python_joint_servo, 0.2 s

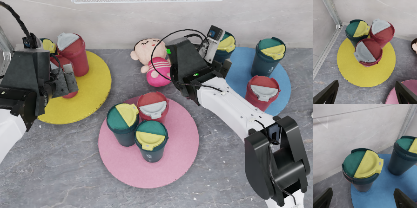R joints 29 131 109 -19 54 36, 568 -146 179, 78 -50 -39, -55 -84 -2, 93. L joints -9 90 77 -32 -18 -17, 445 289 236, 72 19 -67, 27 -96 1, 93. Camera -4 -6 866, 51 3 -86, 1 -100 -2
right.servo_j([0.504, 2.291, 1.911, -0.325, 0.941, 0.631])
right.gripper.move(0.093)
left.servo_j([-0.159, 1.568, 1.347, -0.551, -0.315, -0.297])
left.gripper.move(0.093)

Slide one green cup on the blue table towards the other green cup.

right.servo_j([0.511, 2.407, 2.018, -0.395, 1.029, 0.706])
